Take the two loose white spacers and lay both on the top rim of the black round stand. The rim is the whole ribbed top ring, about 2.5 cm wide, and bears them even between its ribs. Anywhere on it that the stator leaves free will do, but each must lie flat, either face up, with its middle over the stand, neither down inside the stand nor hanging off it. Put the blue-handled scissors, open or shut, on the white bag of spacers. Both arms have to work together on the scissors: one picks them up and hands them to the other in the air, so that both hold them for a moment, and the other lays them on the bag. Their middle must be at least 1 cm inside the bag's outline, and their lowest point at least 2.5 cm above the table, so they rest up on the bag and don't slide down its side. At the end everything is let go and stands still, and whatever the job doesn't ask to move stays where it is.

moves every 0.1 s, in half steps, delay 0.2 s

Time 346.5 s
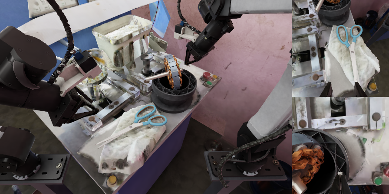C545 R538597385466591524569506573005 L466581318556573540559500419033

R499516506503500504500
R497516506503498504500
R498518504
R500518500
R500520500
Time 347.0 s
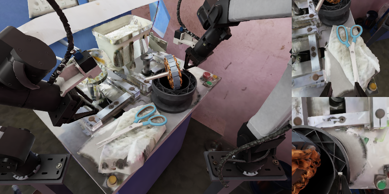C545 R538601385466591525569506573005 L466581318556573540559500419033

R500522500
R500518500
R500514500
R500512500
R500512498
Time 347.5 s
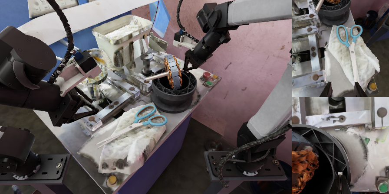C545 R538602385466590526568505573005 L466581318556573540559500419033

R500512496
R500512496
R500512496
R500512496
R502510498
R502508500
R500506500
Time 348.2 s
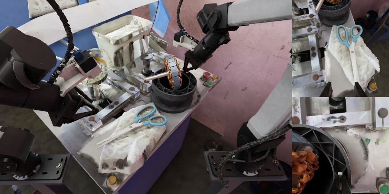C545 R538603385465590526568506573005 L466581318556573540559500419033

R500508500
R500508500
R500508498
R500508498
R500508498
R500506500
R500506500
R500506500
R500506500
R500506500
R500506500
R500504500
hold
R500502500500500500514
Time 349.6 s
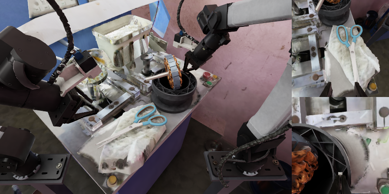C545 R538604385464590525568506573005 L466581318556573540559500419033

R500502500500500500510
R502502500500500500505
hold
hold
hold
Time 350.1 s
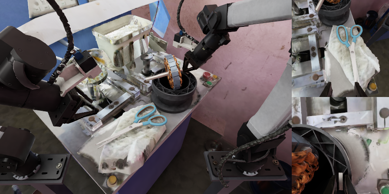C545 R537603385464590525568507573015 L466581318556573540559500419033

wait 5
R502490498
R502478500
R509460507498498498500
R516440514499494496500
R536442537499484492500
R551458547496474487500
R548480534491472489500
R549488530492468487506
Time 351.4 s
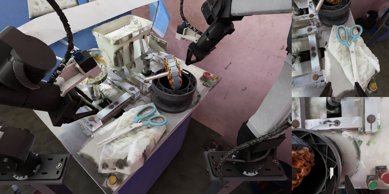C545 R543596392466591525565504576015 L466581318556573540559500419033

R549484528492462487506
R546478532494464487500
R543506529496460485500
R536538519492456481500
R524536505492466483500
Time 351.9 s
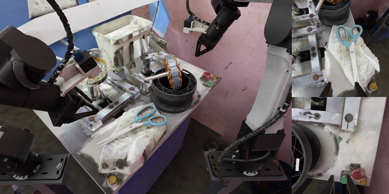C545 R553595404469594517551501586020 L466581318556572540559500419033

R512548499496472485500
R503550492499476488500
R499556494501480488500
R497558494501486490500
R493550495503490492500
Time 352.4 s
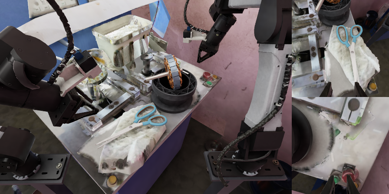C545 R556607404474596508536502593020 L466581318556572540559500419033

R488540497503492494500
R486530498502494496500
R488522501502496496500
R490516497
R491516495
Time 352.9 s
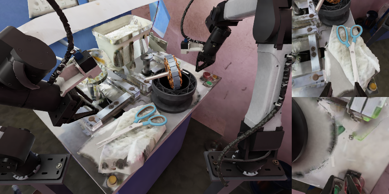C545 R555615403476597508532500595020 L466581318556572540559500419033

R491516493
R491518493
R491518491
R491512493
R491508495
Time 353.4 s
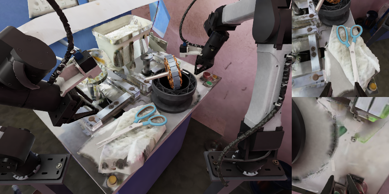C545 R555619402476597508532500595020 L466581318556572540559500419033

R492502497
R493502495
R495502495
R495502493
R495502493
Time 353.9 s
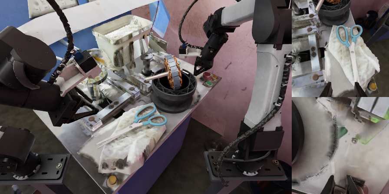C545 R555619402476597509531499595020 L466581318556572540559500419033

R495502493
R495502493
R495502493
R495502493
R497500494
R499500494
R500498496
hold
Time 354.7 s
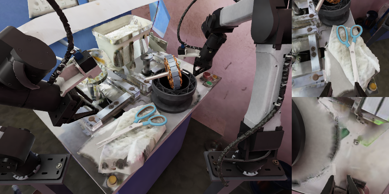C545 R554620402477597508530499595020 L466581318556572540559500419033

hold
hold
hold
hold
hold
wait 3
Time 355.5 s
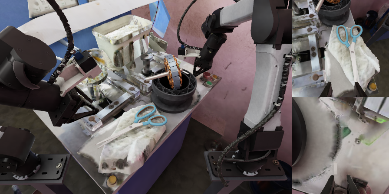C545 R554620401477597507531500595020 L466581318556572540559500419033

hold
R500504498502498500505
R499512494502498500505
R499520490
R500524486502496500500
R499522494504496500500
R498518500506496501500
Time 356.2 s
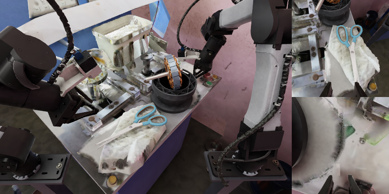C545 R554623399477597505531502595024 L466581318556572540559500419033

R498510504508496501500
R498512504506496501500
R497512506506496501500
R499514506506496501500
R500518504
